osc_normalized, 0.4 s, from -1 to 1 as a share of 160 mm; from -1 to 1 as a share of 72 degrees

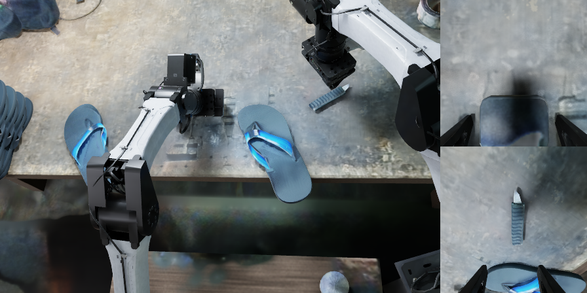R 444 -212 279, 4 0 -100, -97 -22 -4, 56. L 539 78 185, 44 -17 -88, -35 -94 1, 91. Camera -9 -4 1031, 44 7 -90, -25 -95 -20

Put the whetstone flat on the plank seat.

[-0.009, 0.003, 0.005, 0.001, 0.004, 0.000, -0.19, 0.005, 0.000, 0.001, 0.000, 0.000, 0.000, -0.96]
